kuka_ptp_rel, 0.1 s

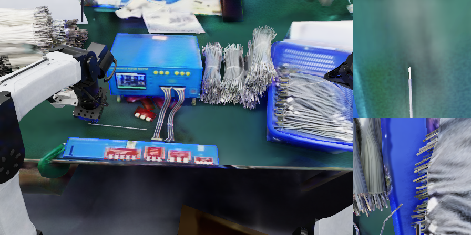R joints -27 104 100 -67 -32 5, 398 -416 215, 49 36 -80, -31 -78 -54, 2. L joints -17 117 90 -64 -8 -99, 371 221 55, 2 14 -99, 99 -15 0, 28. Camera 0 1 698, 50 -4 -87, -2 -100 3

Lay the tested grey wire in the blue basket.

R: PTP_REL {A1 -1.79, A2 6.01, A3 7.82, A4 -2.57, A5 -0.11, A6 -1.06}
R: GRIP(0.0)
L: PTP_REL {A1 -0.07, A2 -0.17, A3 -0.16, A4 0.10, A5 0.00, A6 0.03}
L: GRIP(27.9)
